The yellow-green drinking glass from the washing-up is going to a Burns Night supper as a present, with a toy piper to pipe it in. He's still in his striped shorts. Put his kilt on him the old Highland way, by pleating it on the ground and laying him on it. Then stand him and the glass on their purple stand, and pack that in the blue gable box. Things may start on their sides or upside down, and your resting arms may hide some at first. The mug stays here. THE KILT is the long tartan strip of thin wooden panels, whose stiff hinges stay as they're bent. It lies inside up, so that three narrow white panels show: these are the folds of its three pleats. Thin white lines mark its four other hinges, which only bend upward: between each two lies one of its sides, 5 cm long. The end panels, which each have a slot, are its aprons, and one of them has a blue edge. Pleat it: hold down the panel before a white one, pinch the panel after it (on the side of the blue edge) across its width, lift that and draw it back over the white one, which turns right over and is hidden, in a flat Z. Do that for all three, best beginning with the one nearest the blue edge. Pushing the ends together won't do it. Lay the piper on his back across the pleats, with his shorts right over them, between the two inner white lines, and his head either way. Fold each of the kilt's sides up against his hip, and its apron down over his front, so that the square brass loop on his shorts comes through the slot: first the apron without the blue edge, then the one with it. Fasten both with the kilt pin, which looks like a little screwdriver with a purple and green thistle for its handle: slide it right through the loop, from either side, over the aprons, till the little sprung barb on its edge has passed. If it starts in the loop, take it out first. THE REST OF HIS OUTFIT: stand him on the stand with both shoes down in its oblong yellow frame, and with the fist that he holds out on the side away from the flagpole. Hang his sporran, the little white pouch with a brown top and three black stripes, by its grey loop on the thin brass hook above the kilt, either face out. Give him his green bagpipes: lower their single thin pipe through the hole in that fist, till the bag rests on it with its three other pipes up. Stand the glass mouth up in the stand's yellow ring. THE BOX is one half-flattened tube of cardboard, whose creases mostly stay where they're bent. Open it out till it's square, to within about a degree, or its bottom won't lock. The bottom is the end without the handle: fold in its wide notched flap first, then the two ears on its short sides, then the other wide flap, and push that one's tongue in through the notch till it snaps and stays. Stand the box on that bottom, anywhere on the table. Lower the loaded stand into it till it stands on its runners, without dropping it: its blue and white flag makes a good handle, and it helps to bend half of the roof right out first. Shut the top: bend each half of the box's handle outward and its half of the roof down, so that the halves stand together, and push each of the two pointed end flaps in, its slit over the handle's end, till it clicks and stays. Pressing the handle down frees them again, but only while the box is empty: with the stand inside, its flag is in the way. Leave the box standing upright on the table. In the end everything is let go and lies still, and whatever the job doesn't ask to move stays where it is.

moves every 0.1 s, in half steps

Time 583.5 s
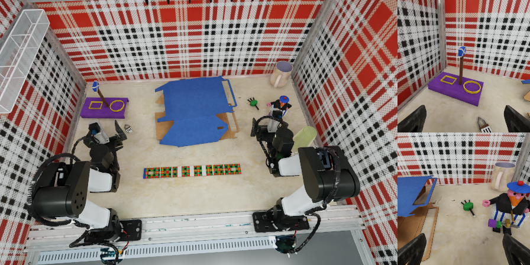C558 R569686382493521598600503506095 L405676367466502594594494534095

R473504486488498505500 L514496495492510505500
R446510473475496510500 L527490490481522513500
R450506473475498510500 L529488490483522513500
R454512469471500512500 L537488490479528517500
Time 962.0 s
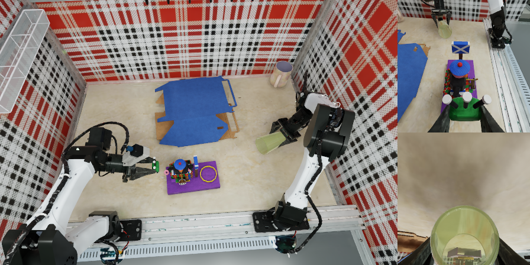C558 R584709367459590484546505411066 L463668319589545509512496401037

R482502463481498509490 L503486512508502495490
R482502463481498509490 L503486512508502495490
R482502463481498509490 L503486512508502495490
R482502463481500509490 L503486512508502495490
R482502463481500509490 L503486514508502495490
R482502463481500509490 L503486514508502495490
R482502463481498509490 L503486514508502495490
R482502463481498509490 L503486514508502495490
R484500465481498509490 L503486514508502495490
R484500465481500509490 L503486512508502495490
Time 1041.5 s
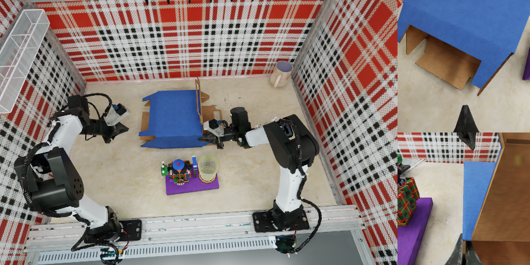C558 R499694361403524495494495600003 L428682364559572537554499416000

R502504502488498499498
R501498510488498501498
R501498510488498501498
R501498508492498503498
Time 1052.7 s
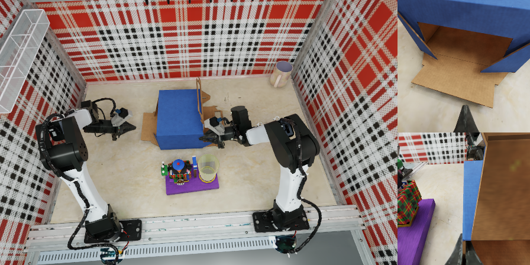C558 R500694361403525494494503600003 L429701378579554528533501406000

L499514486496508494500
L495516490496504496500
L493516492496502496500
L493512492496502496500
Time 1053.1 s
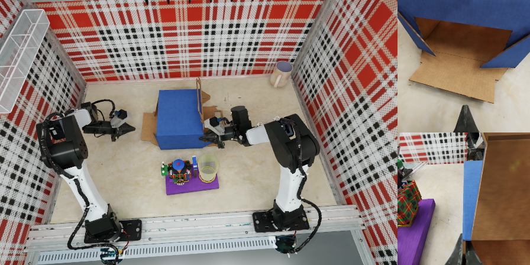C558 R500694361403525494494503600003 L428703378580553527531502405000

L492512494496502496500
L494512494494502496500
L501508490494502496500
L505504488494502496500
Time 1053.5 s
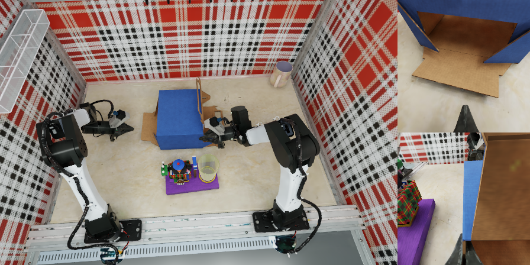C558 R500694361403525494494503600003 L426704379580553527531502405000

L509504487494502498500
L511506487494502498500
L511504489494502498500
L511504489494500498500
L511504489494500498500
L511504489494502498500
L511504487494502498500
L511504487494502498500
L511504487492500498500
L511504487494500498500
L511504487494502498500
L511504487494502498500
L511504487492500498500
L511504487492500498500
L511504487494502498500
R502504498506502498498 L521516483492502498500
R504508498510504499498 L533528480490502497500
R504508498510504499498 L537536478490502497500
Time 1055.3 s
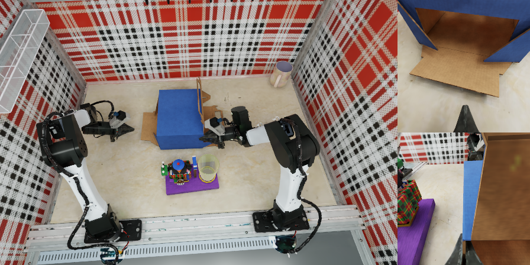C558 R500694361403524494494501600003 L426706378580553527531502405000

R502506500510504499498 L541538479490502497500
R500504500504502498498 L537538484492500498500
R498502502502500498498 L533538486492500498500
L527534486492500498500
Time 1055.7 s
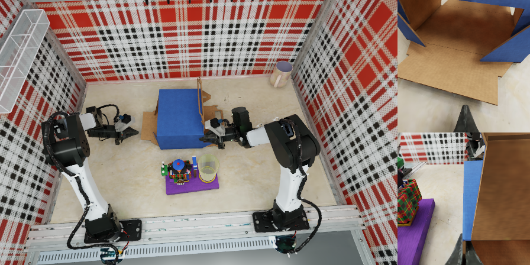C558 R500694361403524495495500600003 L430710377580553526530501405000

L525530488492500498500
L525530486490500497500
L523526483490500497500
L519522483490500497500
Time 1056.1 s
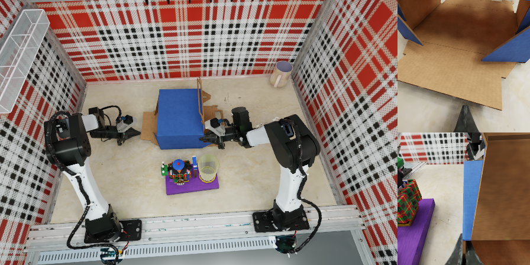C558 R500694361403524495495500600003 L431712378580553527531502405000

L517518481490500497500
L513512485492500498500
L511508487492500498500
L507504488494500498500
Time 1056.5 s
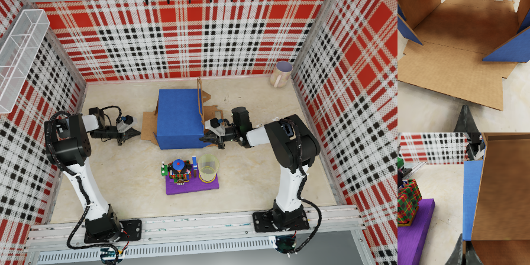C558 R500694361403524495495500600003 L431712378580553527531502405000

L507500490
L507500490494502500500
L509500489494502500500
L509502491494502500500
L509502489494502500500
L511502489494502500500
L511502489
L509502489
L509502489
L509502489
L509502489
L509502489
L509502489
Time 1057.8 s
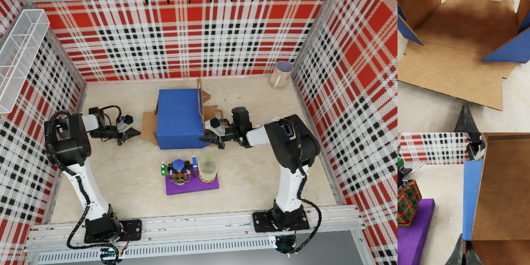C558 R500694361403524495495500600003 L432712378580553527531502405000

L509502489
L507502490
L504502492
L504502494
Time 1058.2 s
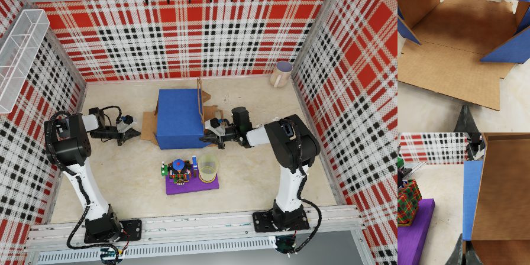C558 R500694361403524495495500600003 L432712377580553526531500405000

L504502496
L504502496
L504502496
L504502496
L504502496
L504502496
L504502496
L502502496
hold
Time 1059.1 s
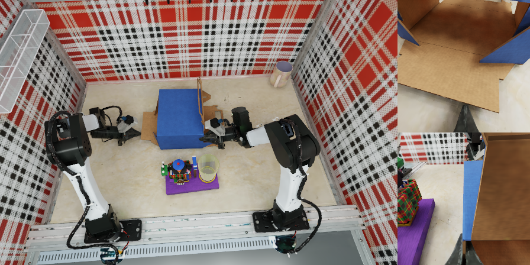C558 R500694361403524495495500600003 L432712377581553526531500405000

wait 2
L512494499
L526486502502502500500
L526476496498502500500
L520462493496500500500
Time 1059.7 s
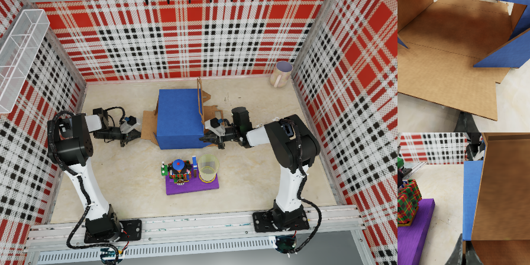C558 R500694361403524495495500600003 L436712376581553523529497404000

L508442502500498500500
L501432508504498500500
L506442500500498502500
L514454495498498504500
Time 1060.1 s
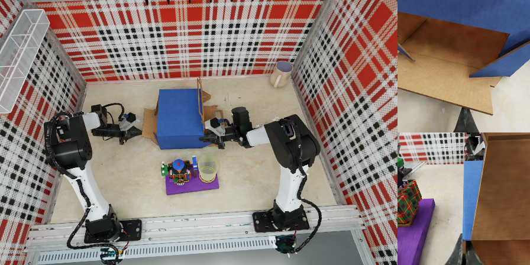C558 R500694361403524495495500600003 L437706375581554523529497404000

L520454501502498504500
L525450510508498504500
L531450512508498502500
L535450512508498500500
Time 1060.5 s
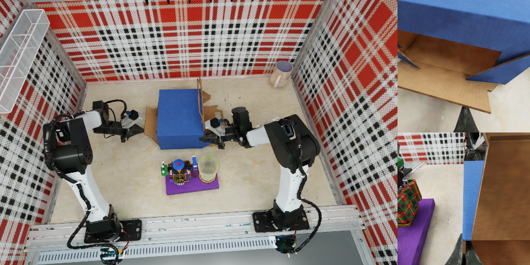C558 R500694361403524495495500600003 L440701375580556523529498404000

L515438517506500494500
L493428524507500488500
L488416537502498494500
L497410546500498498500
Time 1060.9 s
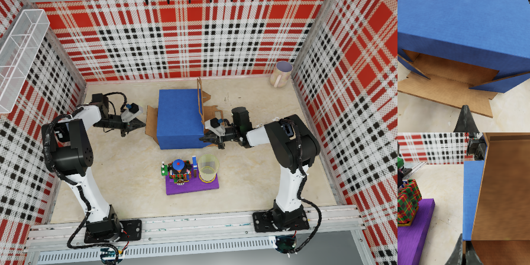C558 R500694361403524495495500600003 L441692379580555524529500404000

L511414547
L519422543492496498500
L528432540490498497500
L537452546494496498500
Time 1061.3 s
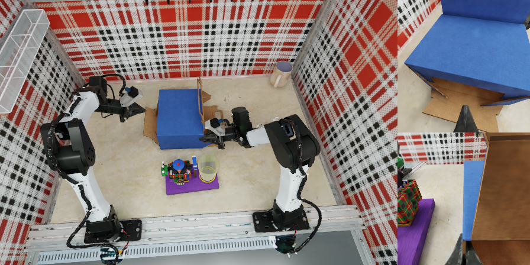C558 R500694361403524495495500600003 L444677386580554525528503404000

L545468555498496500500
L533488546
L541498551
L545504555500492502500
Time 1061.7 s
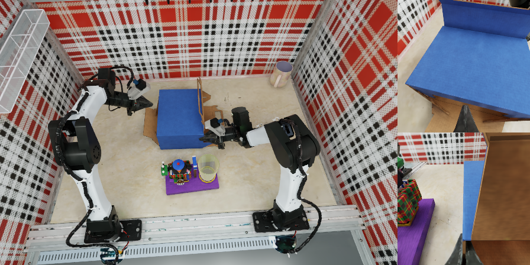C558 R500694361403524495495500600003 L452675391581554523528499404000

L556502562504492502500
L566500566506494500500
R500504502504500496498 L543514553504492502500
R502506502508502495498 L516532537502492502500
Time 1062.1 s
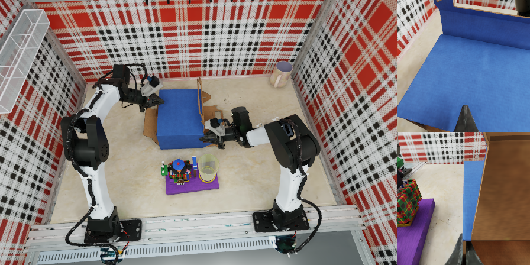C558 R500694361403524495495500600003 L463676395581555521527498404000

R502506502508502495498 L496538528502492502500
R502506502506502494498 L491542523502492502500
R500504500506502496498 L491544523504492502500
R498502498504500500498 L493542522504494502500
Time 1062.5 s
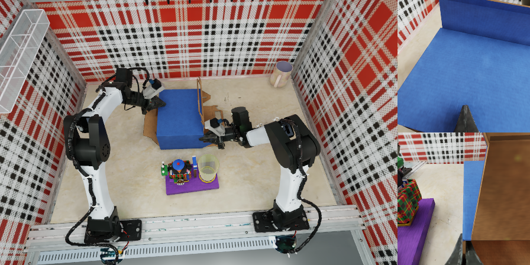C558 R500694361403524495495500600003 L464682395581555521528496404000

L493530524506494502500
L491518523506496502500
R500502496 L487512523506494500500
R500502496 L485508523506494498500
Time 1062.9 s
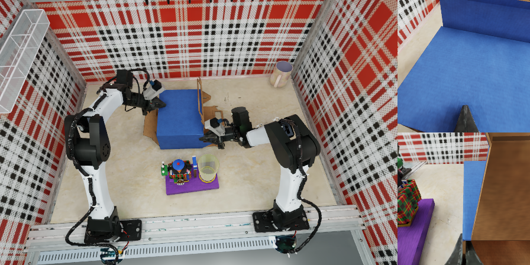C558 R500694361403524495495500600003 L464682396581555522528497404000

R500502496 L481480515506498496500
R500502496 L478450507508500497500
R500502496 L478440503508500495500
R500502496 L457444489508502495500
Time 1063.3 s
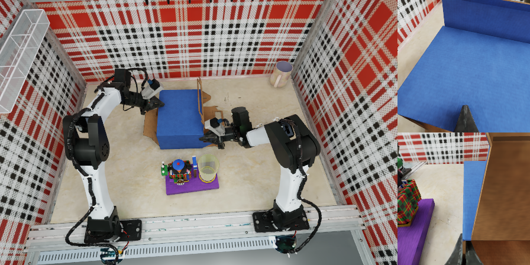C558 R500694361403524495495500600003 L461681395581555522529495404000

R500502496 L439454474506502494500
R500502496 L445456477508502495500
R500504496 L438456472512500495500
R500504496 L436462464512502495500
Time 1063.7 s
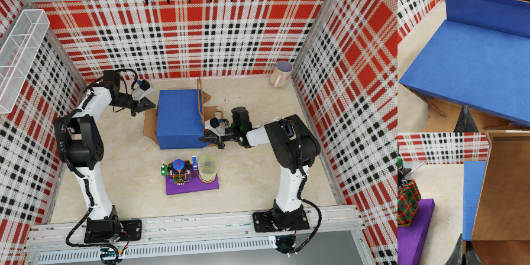C558 R500694361403524495495500600003 L452679392581555522530494405000

R500502496 L436470464512504495500
R500502496 L432488464512502495500
R500502496 L438506458512504495500
R500504496 L452510459510504495500
